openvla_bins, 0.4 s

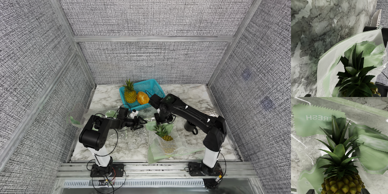R 107 165 793, -1 57 82, 97 -20 15, 50. L -14 204 900, 89 20 41, 44 -61 -66, 64. Camera 887, 0 -63 -78

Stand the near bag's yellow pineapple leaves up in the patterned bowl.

128 128 128 128 128 128 139 128 128 128 128 128 128 173
